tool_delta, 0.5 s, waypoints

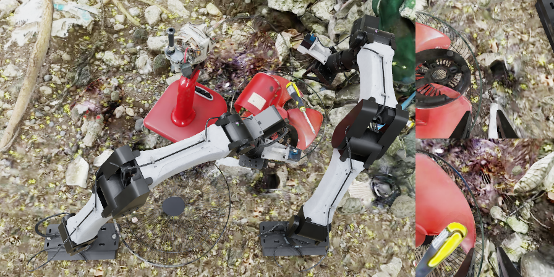R 361 774 486, -40 88 24, 55 2 84, 27. L 204 773 208, 50 86 -4, -26 11 -96, 30. Camera 883, 5 95 32, 100 -6 0

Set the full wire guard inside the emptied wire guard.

R504497509504503500499 L507498529498499503499
